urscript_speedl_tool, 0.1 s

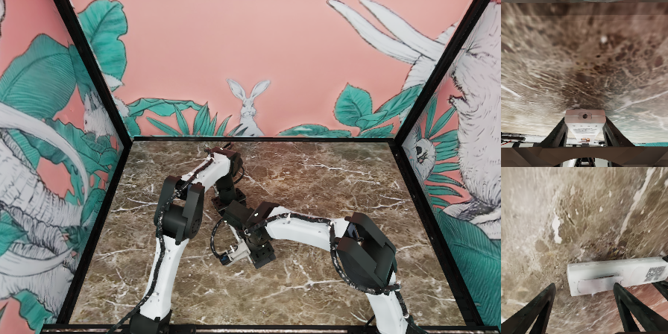R 14 846 351, -7 99 11, -49 -13 86, 80. L -55 864 474, 16 93 -33, 86 3 50, 48. Camera 881, 0 78 63, 100 0 0

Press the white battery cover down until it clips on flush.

speedl(in_tool([0.000, 0.000, 0.000, -0.02, -0.02, 0.01]), a=5) # right
rq_move(51) # right
speedl(in_tool([0.000, 0.000, 0.000, 0.00, 0.00, 0.00]), a=5) # left
rq_move(171) # left
